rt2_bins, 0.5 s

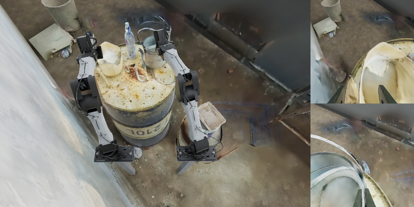R 634 -75 1039, 80 -19 -57, -24 -97 0, 6. L 570 353 1056, 80 12 -59, 14 -99 -2, 49. Camera -195 -5 1842, 46 0 -89, -1 -100 -1

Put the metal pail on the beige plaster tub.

0 104 105 155 126 128 128 255 128 128 128 128 128 128 117
